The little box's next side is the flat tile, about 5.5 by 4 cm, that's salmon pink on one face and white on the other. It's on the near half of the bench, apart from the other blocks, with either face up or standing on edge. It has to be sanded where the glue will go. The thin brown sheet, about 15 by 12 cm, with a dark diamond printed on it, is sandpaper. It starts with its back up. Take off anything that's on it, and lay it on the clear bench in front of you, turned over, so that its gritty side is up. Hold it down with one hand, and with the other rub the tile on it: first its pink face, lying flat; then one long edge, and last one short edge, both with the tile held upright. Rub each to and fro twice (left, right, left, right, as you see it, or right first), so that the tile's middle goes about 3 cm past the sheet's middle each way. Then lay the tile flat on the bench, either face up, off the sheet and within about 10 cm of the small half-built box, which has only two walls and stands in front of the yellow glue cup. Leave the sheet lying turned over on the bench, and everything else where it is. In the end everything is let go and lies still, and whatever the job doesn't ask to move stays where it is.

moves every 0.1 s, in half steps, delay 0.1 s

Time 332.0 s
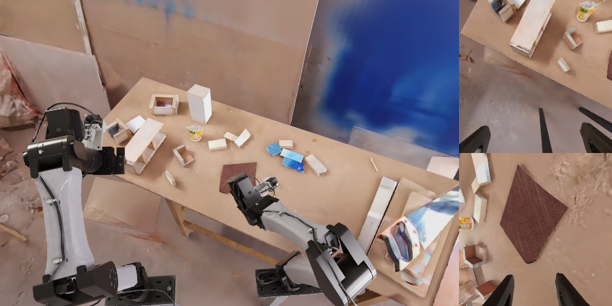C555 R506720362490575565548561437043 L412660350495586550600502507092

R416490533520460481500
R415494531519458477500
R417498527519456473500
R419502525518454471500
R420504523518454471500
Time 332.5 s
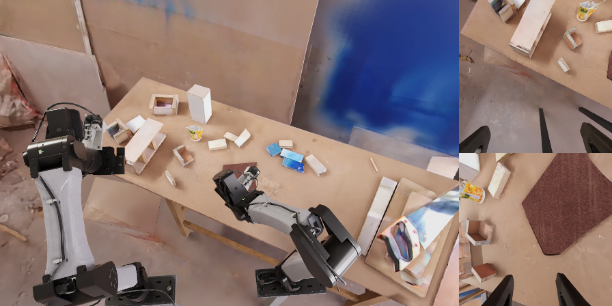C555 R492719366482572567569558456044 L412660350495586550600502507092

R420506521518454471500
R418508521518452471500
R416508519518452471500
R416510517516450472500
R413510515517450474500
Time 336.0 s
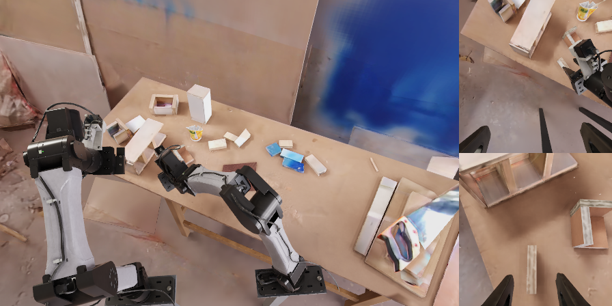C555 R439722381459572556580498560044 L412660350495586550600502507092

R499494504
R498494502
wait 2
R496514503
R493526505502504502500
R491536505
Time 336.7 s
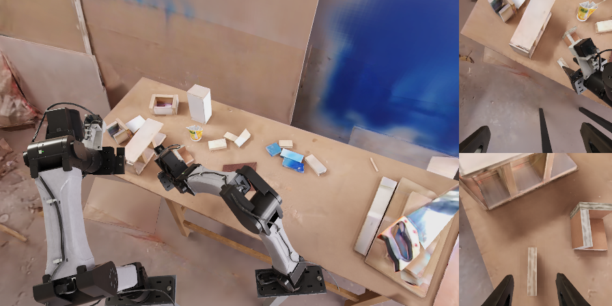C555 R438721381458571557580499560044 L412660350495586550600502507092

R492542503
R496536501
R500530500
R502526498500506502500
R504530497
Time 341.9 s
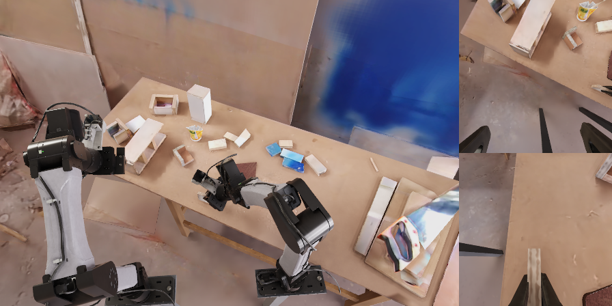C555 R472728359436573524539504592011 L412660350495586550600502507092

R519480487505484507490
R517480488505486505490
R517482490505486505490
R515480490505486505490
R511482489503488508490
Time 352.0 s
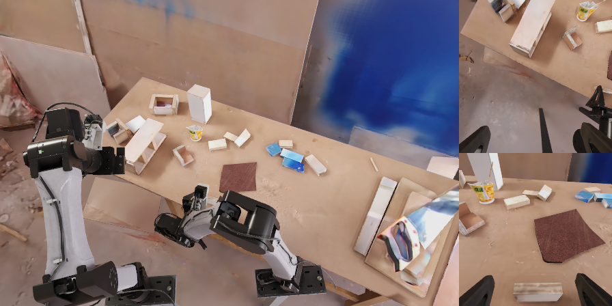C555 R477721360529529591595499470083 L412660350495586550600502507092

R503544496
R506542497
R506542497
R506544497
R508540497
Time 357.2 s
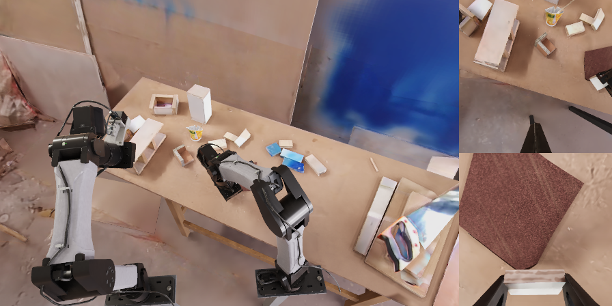C555 R496729369512596524553514416055 L426667361514584552599491488000

R504470518491516525490 L562540540497520480500
R504474516489514524490 L564540538497520480500
R502478514487514524490 L567542537497520478500
R506480517485518526490 L580554540493524477500
R506486513487514522490 L565544532493520481500
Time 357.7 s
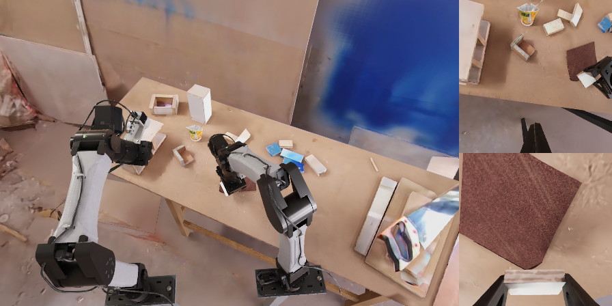C555 R498727371501599515542513410055 L437675367528584546595481475000

R506494511485514522490 L565544532493520479500
R504496514483516524490 L568546529493522479500
R507496519481518527490 L581556530491526477500
R504492518487514522490 L565548522491522481500
R504494516485514522490 L565548520491522481500
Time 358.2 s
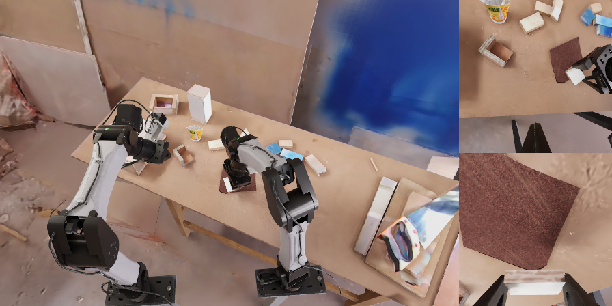C555 R501728374491599507532509406055 L448685373541584536589471466000

R506498513483514524490 L567546521491524479500
R511500519481518527490 L578558524489528477500
R510498515485514520490 L563546518491524481500
R510498515486514518490 L563540518491524481500
R511500519488514518490 L567536519493526479500
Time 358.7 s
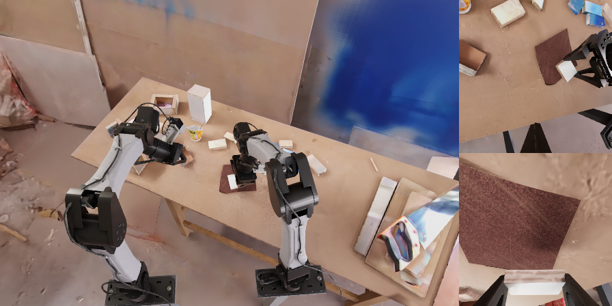C555 R503730376480598499523503403055 L458696377551583524583461460000

R519504524488516518490 L578544524491530477500
R525506525490516513490 L584552523487532476500
R521504523491514509490 L585548521487532476500
R515500520493510509490 L581544520487530476500
R508496515495508507490 L580544514482530474500
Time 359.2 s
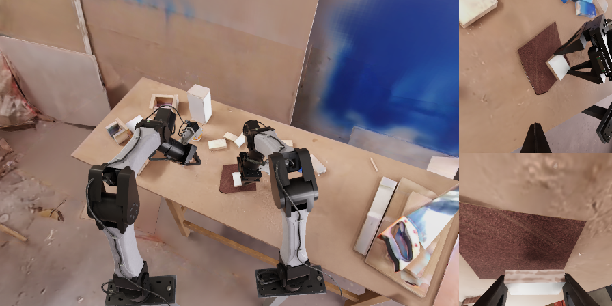C555 R508733380475597495514499401055 L470708381561579508572450453000

R505492509497506506490 L578548508478530475500
R503490504497504506490 L573546501475530477500
R501490504499504506490 L569548501477528481500
R501490504499504506490 L561544504484526482500
R501490504499504504490 L555538507488522483500
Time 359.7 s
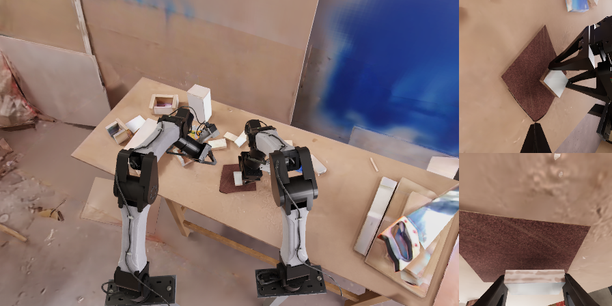C555 R508733381474596495513498401055 L482719389567573493559440446000

R501490504 L547534502488520485500
R501492504 L533520492488514487500
R500496502 L527514490490512489500
L525510493492510489500
L526512499494510489500
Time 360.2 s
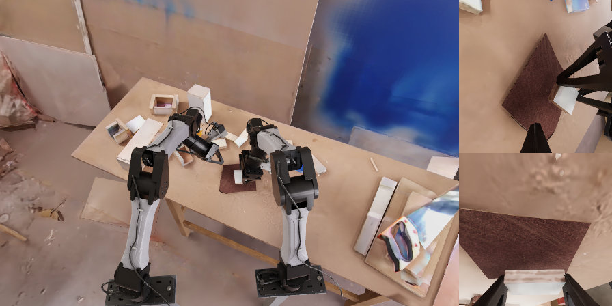C555 R509732381472596495512498401055 L488725394569571488553439441000

L526516495493510491500
L523518491493510491500
L523516489493510491500
L521514489493508491500
L521514491493508493500
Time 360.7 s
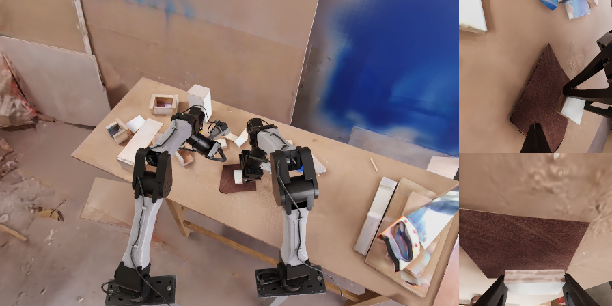C555 R509732381472596494511498401055 L490727397570570489550440437000

L521512489491508493500
L518510484491508493500
L515510478489506493500
L513510474487506494500
L513510474487506494500
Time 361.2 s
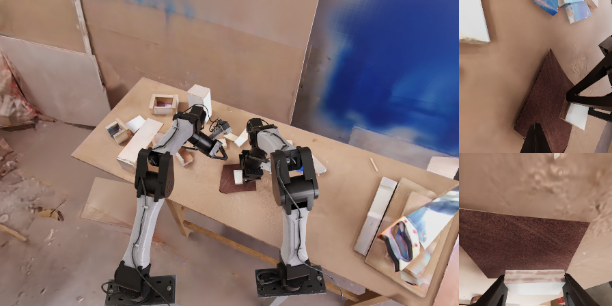C555 R509732381472596494511498401055 L491727399570570490549441435000

L513510474487506494500
L511508478487504496500
L508506485491502495500
L503500494
L500496500
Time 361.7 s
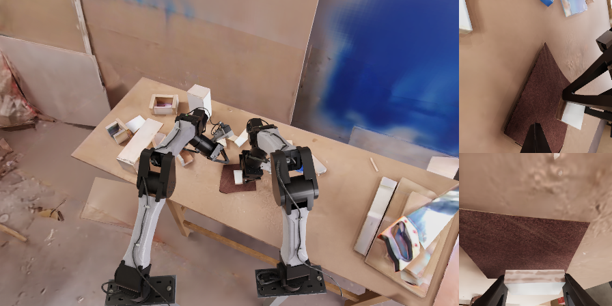C555 R509732381472596494511497401055 L493729396572568484546437438000

hold
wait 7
L494516503
L492532503
L490546503
L492554503
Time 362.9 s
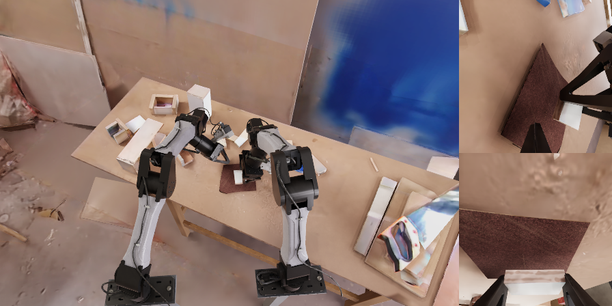C555 R509732381472596494511497401055 L493729396572567483545436438000

L491556505
L493544507
L491538509
L491534509
L491536509
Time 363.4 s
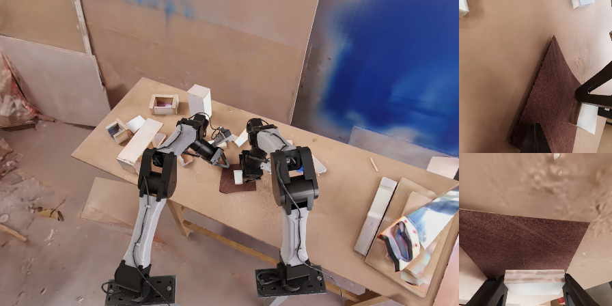C555 R509732381472596494511497401055 L493735395572567482545435438000

L491534507
L491534507
L491536505
L491536505
L491534505
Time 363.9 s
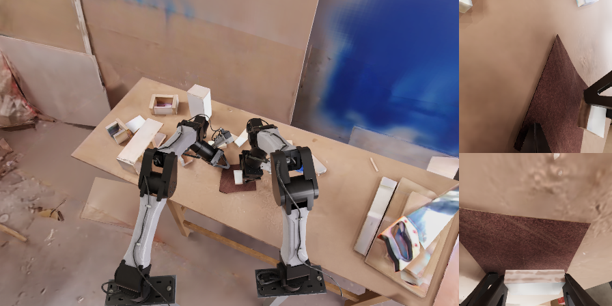C555 R509732381472596494511497401055 L493737395573566483544435438000

L491532505
L491532505
L490532503
L490532503
L490532503503500506500
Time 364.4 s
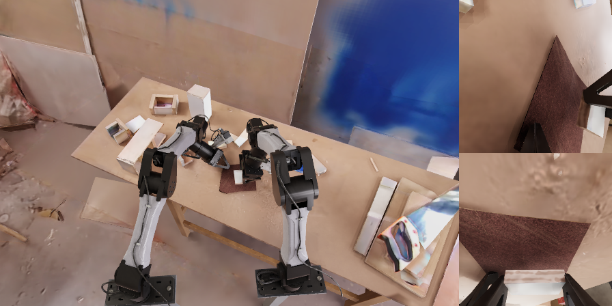C555 R509732381472596494511497401055 L493737395574565483543434439000

L490530503503500510500
L490530503503502510500
L490530503504502512500
L490530503504502512500
L490534503502500512500
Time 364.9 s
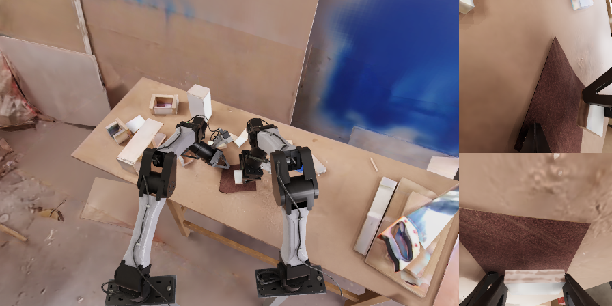C555 R509732381472596494511497401055 L493737395575563483542433439000

L488540504502500512500
L488544504502500512500
L488548504502500512500
L486552504502500512500
L486556504504500512500
L488554504504502514500
L488554504504502514500
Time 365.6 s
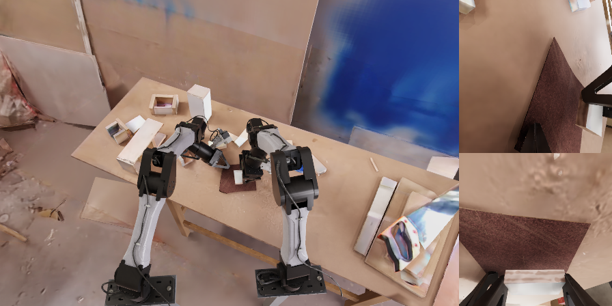C555 R509732381472596494511497401055 L493737395577561482541432439000

L488554504504502516500
L488554504504502516500
L488554504504502518500
L488554504504502518500
L486554504504502518500
L486554504504502518500
R498514500 L486554504504502518500
R496530501500498500490 L486554504504502518500
R496538501 L486554504504502518500
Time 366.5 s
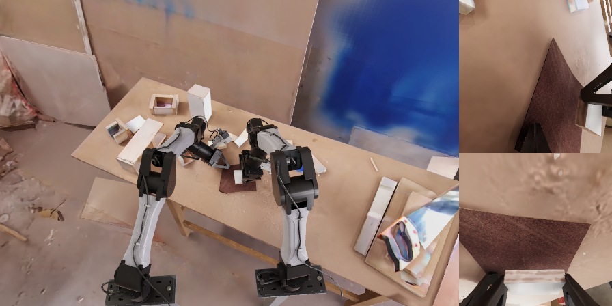C555 R509733382472596494511497401055 L493737395577561482540431439000

R496544499 L488554504504502518500
R499542494 L486554504504502518500
R499540492 L486554504504502518500
R487532492 L486554504504502518500
R475526491 L488554504504502518500
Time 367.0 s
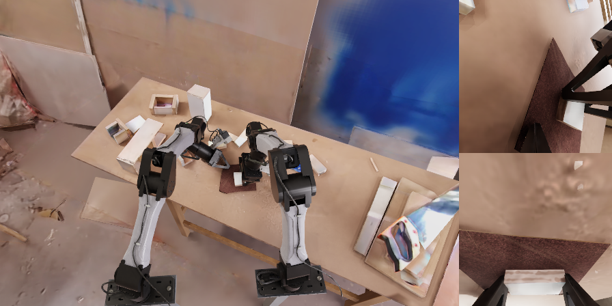C555 R508738382472596495511498401055 L493737395578561482540431439000

R456524488 L486554504504500518500
R433522485 L486554504502500518500
R429522483 L486554504504502518500
R433522485 L486554504504502518500
R472522490 L486554504504502518500
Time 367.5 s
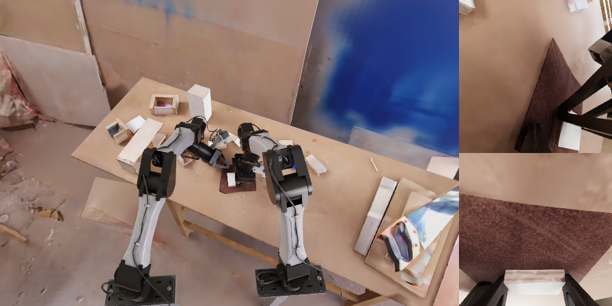C555 R501738382471596495512499401055 L493737395578561482540431439000

R505522495 L486554504504500518500
R542522498 L486554504502500518500
R568522499 L486554504502500518500
R572522499 L486554504502500518500
R586522493 L486554504502500518500
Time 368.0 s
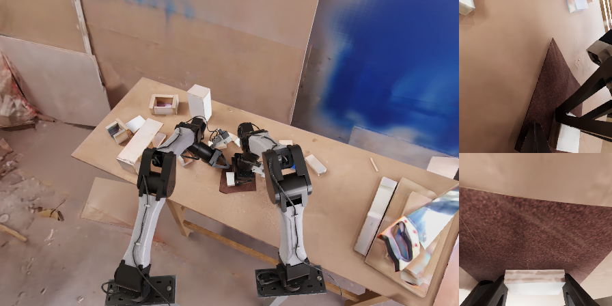C555 R503738383469595496510499401055 L493737395578560482540431439000

R593524488497494494490 L486554504502502518500
R585524485495492493490 L486554504502500518500
R580524481495492491490 L486554504503502520500
R572524476494492487490 L486554504505502520500
R539524473494492487490 L486554504505502520500
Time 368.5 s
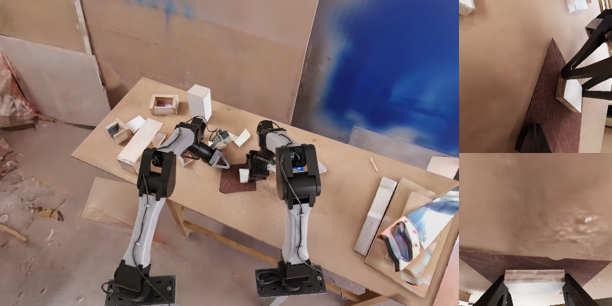C555 R514738386465594498509501400055 L493737396578560482539431439000

R512524470492492487490 L486554504505502520500
R481524466492494487490 L486554504505502520500
R453524464492494487490 L486554504505502520500
R449524464492496487490 L486554504505502520500
R425522464491496491490 L486554504505502520500
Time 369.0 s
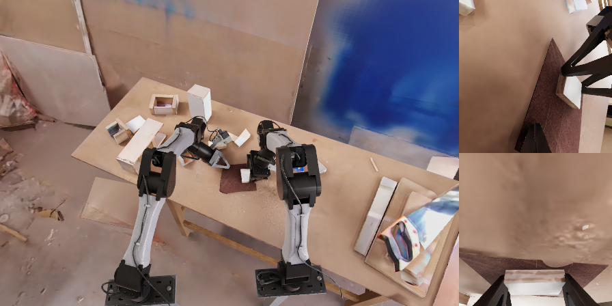C555 R514738386469595498510502401055 L493737396578560482539431439000

R406524464491498495490 L486554504505500520500
R417524469492498497490 L486554504505500520500
R434524474494502497490 L486554504505502520500
R451522482494504499490 L486554504505500520500
R480522488496504499490 L486554504505500520500
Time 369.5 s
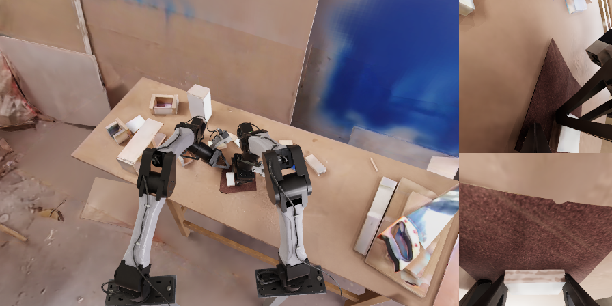C555 R501738382471595496513500401055 L493737396578560482539431439000

R503522492 L486554504505502520500
R538522495 L486554504505500520500
R566522497 L486554504505500520500
R570522495 L486554504505502520500
R588524492495498495490 L486554504505500520500
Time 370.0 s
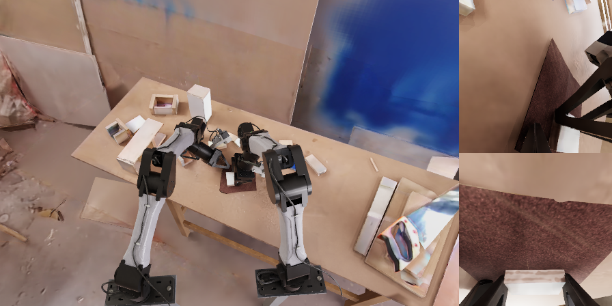C555 R502738383468595496511499401055 L493737396578560482539431439000

R597524489497494492490 L486554504505500522500
R589524484497492490490 L486554504505502522500
R580524479494492489490 L484554504505500522500
R570524477494492487490 L484554504505500522500
R545524472492492485490 L484554504505500522500
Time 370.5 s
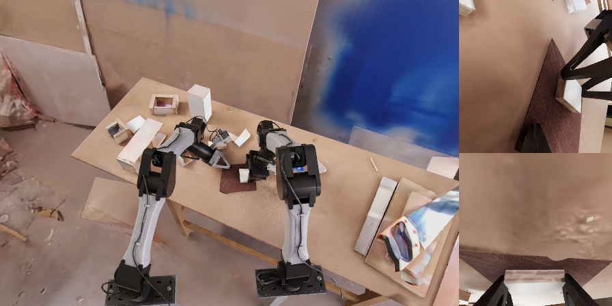C555 R514738386465594498509501400055 L493737396578560482539431439000

R526524470492494485490 L484554504503500522500
R506520469492494485490 L484554504503500522500
R492516469492496485490 L484554504505500522500
R502494469497494478490 L484554504505500522500
R508472473500490472490 L484554504505500522500
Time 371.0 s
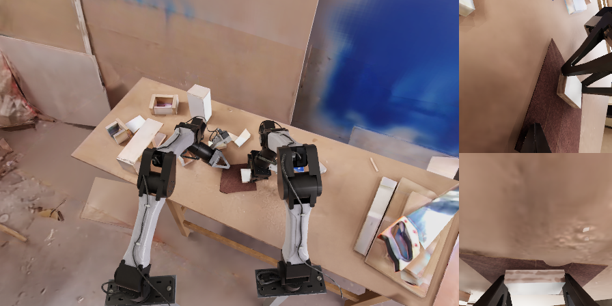C555 R515738386466594498511502401055 L493737396578559482539431439000

R512456480512486466490 L484554504503500522500
R517442492523482461490 L484554504503500522500
R514432502533478459490 L484554504505500522500
R509430507539476461490 L484554504505500522500
R505440505541472462490 L484554504503500522500
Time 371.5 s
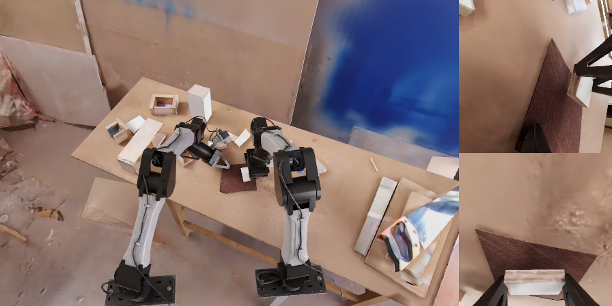C555 R516732386484599505519508402055 L493737396578559482539431439000

R501450510543472462490 L484554504503500522500
R500454514545470462490 L484554504503500522500
R499452520550470463490 L484554504503500522500
R497448525552470463490 L484554504505500522500
R495444527556472464490 L484554504505500522500
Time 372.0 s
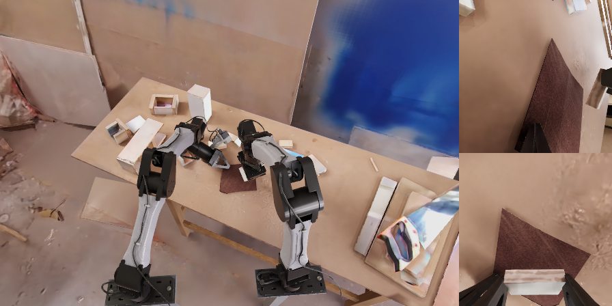C555 R515727385502597523539520410055 L493737396578559482539431439000

R494442529556472464490 L484554504503500522500
R492442527556472466490 L484554504503500522500
R490440530558474468490 L484554504503500522500
R486438528558474468490 L484554504503500522500
R484434528561474470490 L484554504503500522500
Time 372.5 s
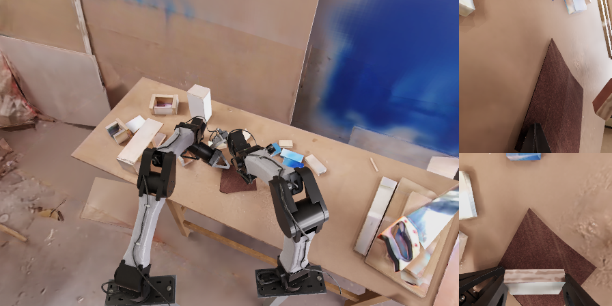C555 R513724386513588546559530425055 L493737396578559482539431439000

R482430529561474472490 L484554504503500522500
R481428527563474474490 L484554504503500522500
R479424527563476474490 L484554504503500522500
R477422525563476476490 L484554504503500522500
R477420523564476477490 L486554504503500522500
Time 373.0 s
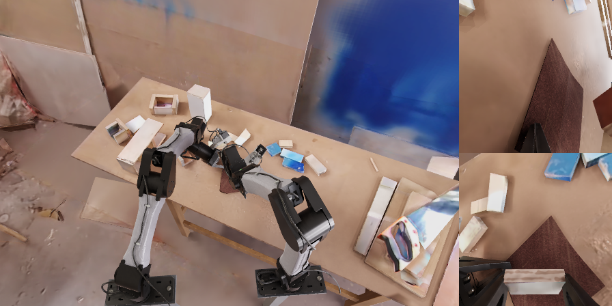C555 R509721387516572568577534446055 L493737396578559482539431439000

R478424517562476478490 L486554504505500522500
R479426511562476478490 L484554504503500522500
R479426509558476478490 L484554504503500522500
R481426507558476480490 L484554504503500522500
R483424508556478483490 L484554504505500522500
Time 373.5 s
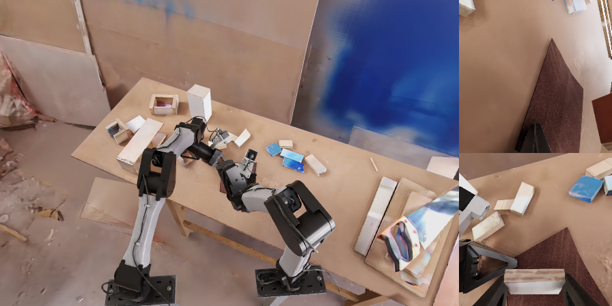C555 R506719386512553584591529469055 L493737396578559482539431439000

R482428504554480483490 L484554504503500522500
R484438502550482481490 L484554504503500522500
R488452498544482480490 L484554504503500522500
R495476493533484475490 L484554504503500522500
R499484490525486477490 L484554504505500522500
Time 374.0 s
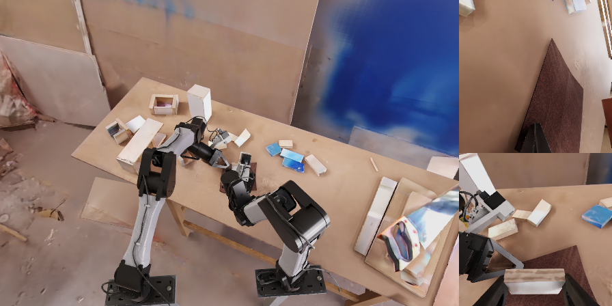C555 R503717385505535594597519488055 L493737396578559482539431439000

R499486490521488479490 L484554504503500522500
R497478492519492487490 L484554504503500522500
R497480492515494492490 L484554504503500522500
R497480492511496494490 L484554504503500522500
R499488490509496495490 L484554504503500522500
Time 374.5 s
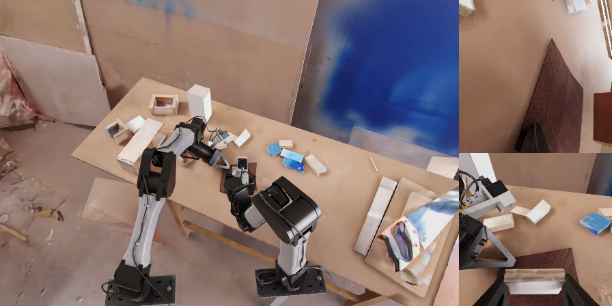C555 R504720384504531595600506494055 L493737396578559482539431439000

R498494488507496493490 L484554504503500522500
R500498488505496493490 L484554504503500522500
R500498488505496493490 L486554504503502522500
R501494490507496495490 L486554502503502522500
R499490490508498497490 L484554504505500522500
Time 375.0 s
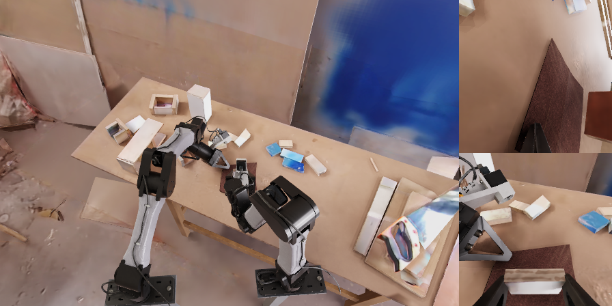C555 R505722383504533594600500496055 L493737396578559482539431439000

R497484492510498499490 L484554504505500522500
R495478495510498503490 L484554504505500522500
R497478494510498503490 L484554504505500522500
R497478494510498503490 L484554504505500522500
R496478497511500505490 L484554504505500522500
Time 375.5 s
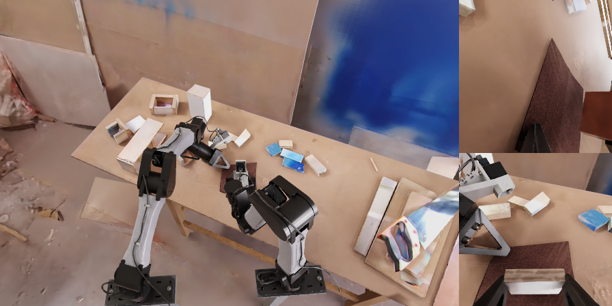C555 R505724382504534594600498497055 L493737396578559482539431439000

R496476501511500505490 L484554504505500522500
R499480504509502505490 L484554504505500522500
R503486504504502503490 L484554504505500522500
R502492502 L484554504505500522500
R502496500 L484554504505500522500
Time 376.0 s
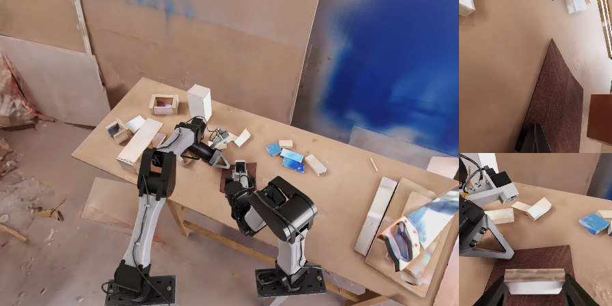C555 R504721382503531595600499497055 L493737396578559482539431439000

R502496500 L484554504505500522500
R502496500 L484554504505500522500
R502496500 L484554504505500522500
R502496500 L484554504505500522500
L484554504505500522500
L484554504505500522500
L484554504505500522500
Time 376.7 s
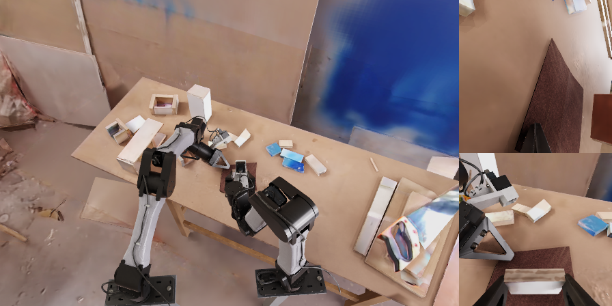C555 R504720382503530595600500497055 L493737396578559482539431439000

R502504500 L484554504505500522500
L484554504505500522500
L484554504505500522500
L484554504505500522500
L484554504505500522500
L484554504505500522500
L484554504505500522500
R498516500 L484554504505500522500
R498530500 L484554504505500522500
R498542500 L484554504505500522500
R500554500 L484554504505500522500
R500544500 L484554504505500522500
R496530503504500503490 L484554504505500522500
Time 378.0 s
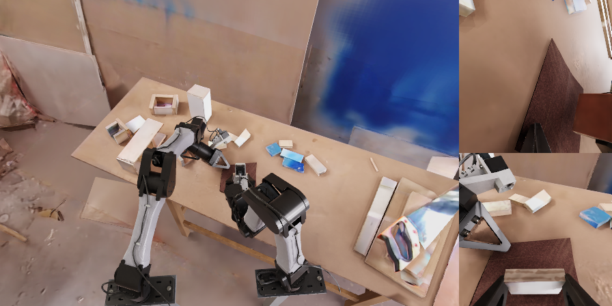C555 R505727382504532595600498497055 L493737396578559482539431439000

R495522505507500505490 L484554504505500522500
R497524504506500503490 L484554504505500522500
R486524502 L484554504505500522500
R476524499 L484554504503500522500
R451524494 L484554504505500522500
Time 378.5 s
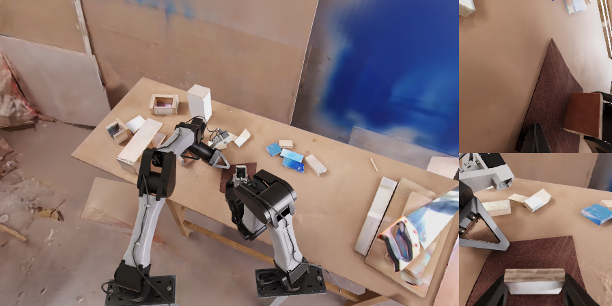C555 R505729382504528596600500496055 L493737396578559482539431439000

R430524493 L484554504505500522500
R432526493494498499490 L484554504505500522500
R453526494494502497490 L484554504505500522500
R496530497493506495490 L484554504505500522500
R522530499495506495490 L484554504505500522500
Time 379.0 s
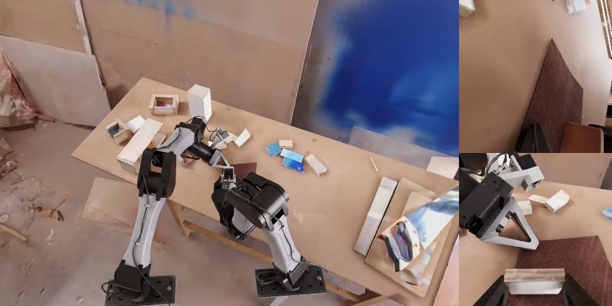C555 R493729381500528596600502499055 L493737396579559482539431439000

R553528503495504495490 L484554504505500522500
R579528504495502495490 L484554504505500522500
R575528504495500495490 L484554504503500522500
R573528504493496493490 L484554504505500522500
R567526501493492493490 L484554504505500522500
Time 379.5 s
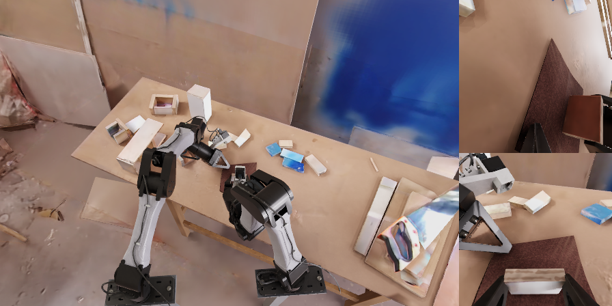C555 R505729383505527596600503494055 L493737396579559482539431439000

R557526501493490493490 L484554504505500522500
R544526500493490493490 L484554504503500522500
R530526498493488495490 L484554504505500522500
R501526496493488495490 L484554504505500522500
R475526493493490495490 L484554504503500522500
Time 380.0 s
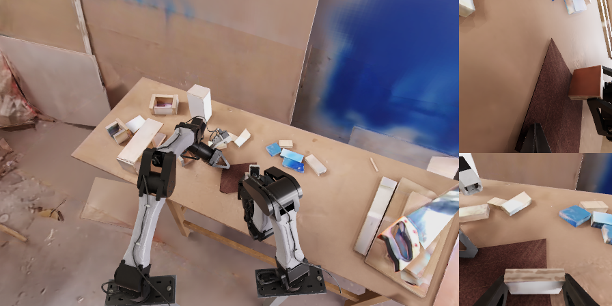C555 R517729384507527596600502493055 L493737396579559482539431439000

R440526490493490495490 L484554502503500522500
R414526489493492495490 L484554502503500522500
R420526492493494495490 L484554504503500522500
R429528493491500495490 L484554504505500522500
R436528492491506495490 L484554502505500522500
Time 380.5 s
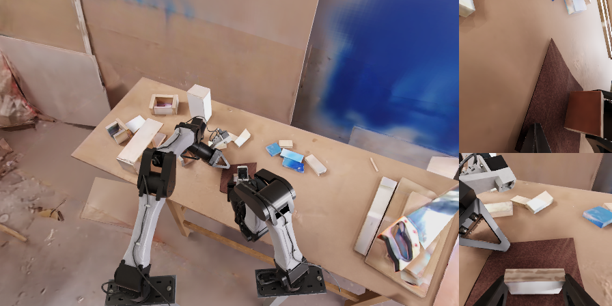C555 R504729382500527596600501500055 L493737396579559482539431439000

R443526493493506495490 L484554502503500522500
R448528491493504495490 L484554502503500522500
R467528492493508495490 L482554504503500522500
R496528499493508495490 L484554504503500522500
R518528500493506495490 L484554502503500522500
